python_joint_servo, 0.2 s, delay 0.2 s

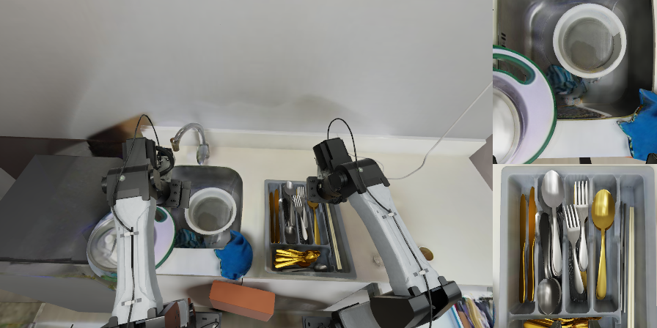R joints 18 89 100 -80 8 17, 320 -146 264, 40 -1 -92, 0 -100 1, 18. L joints 13 78 98 -85 6 12, 274 277 293, 43 -1 -90, 0 -100 1, 92. Camera -69 72 877, 63 0 -78, 3 -100 3
right.servo_j([0.323, 1.545, 1.747, -1.391, 0.136, 0.301])
right.gripper.move(0.018)
left.servo_j([0.232, 1.358, 1.708, -1.486, 0.110, 0.211])
left.gripper.move(0.092)

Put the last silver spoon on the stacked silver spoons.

finish()
